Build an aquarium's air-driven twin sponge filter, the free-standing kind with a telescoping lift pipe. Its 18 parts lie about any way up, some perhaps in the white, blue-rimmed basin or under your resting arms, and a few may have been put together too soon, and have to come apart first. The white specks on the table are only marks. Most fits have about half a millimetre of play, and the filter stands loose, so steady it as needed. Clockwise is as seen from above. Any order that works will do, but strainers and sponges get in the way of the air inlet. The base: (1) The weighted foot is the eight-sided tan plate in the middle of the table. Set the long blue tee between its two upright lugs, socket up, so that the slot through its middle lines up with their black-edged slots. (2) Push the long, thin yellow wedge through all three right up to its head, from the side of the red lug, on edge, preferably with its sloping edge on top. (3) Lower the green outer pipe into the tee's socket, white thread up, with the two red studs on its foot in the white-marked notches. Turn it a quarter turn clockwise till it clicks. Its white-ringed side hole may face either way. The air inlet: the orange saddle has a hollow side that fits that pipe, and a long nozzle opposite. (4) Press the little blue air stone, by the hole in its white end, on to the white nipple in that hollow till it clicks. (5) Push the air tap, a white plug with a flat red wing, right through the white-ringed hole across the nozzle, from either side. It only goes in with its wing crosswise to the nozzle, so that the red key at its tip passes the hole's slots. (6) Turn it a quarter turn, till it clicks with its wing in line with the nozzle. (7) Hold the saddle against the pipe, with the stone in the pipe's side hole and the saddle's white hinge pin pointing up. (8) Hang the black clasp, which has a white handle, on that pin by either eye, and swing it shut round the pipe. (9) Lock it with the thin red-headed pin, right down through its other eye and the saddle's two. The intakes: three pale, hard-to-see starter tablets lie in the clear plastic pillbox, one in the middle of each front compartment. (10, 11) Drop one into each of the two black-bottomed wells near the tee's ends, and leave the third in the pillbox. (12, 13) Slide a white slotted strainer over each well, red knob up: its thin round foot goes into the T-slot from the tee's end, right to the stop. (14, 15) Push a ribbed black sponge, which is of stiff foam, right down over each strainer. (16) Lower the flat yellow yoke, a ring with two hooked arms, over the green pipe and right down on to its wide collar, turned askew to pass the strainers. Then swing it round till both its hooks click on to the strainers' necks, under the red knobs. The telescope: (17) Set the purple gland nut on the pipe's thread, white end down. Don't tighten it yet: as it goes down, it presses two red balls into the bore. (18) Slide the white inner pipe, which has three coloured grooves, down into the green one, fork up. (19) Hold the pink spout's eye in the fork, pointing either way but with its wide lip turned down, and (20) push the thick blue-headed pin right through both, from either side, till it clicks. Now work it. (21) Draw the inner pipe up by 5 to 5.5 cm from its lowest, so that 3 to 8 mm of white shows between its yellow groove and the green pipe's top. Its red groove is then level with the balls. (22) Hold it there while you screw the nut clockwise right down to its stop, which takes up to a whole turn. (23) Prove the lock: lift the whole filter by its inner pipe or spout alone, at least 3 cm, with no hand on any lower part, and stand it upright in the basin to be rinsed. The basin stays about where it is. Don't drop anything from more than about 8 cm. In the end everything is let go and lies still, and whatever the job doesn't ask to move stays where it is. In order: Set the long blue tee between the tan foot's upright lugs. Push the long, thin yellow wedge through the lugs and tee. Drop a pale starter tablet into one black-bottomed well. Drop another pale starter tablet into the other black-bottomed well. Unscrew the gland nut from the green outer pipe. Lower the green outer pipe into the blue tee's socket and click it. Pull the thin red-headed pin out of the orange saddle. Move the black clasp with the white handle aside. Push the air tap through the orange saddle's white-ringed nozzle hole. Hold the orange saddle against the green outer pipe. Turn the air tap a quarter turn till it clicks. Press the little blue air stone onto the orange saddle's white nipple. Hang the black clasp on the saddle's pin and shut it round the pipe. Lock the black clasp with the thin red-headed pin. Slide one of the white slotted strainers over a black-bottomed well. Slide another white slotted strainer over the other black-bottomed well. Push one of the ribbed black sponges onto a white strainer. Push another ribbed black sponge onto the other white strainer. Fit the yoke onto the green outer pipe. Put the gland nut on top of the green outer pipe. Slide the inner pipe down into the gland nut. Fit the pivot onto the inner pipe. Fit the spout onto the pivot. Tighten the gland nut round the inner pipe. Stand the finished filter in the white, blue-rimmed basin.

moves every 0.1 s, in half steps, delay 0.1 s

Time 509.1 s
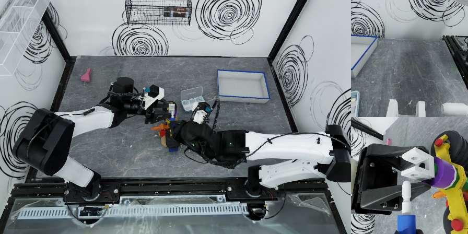C558 R501658344445543571565576503015 L502663362598519506506499400041

L437502486482498505500
L417494488481492507500
L424488483483492507500
L424490489483490507505
L426494498485486508505
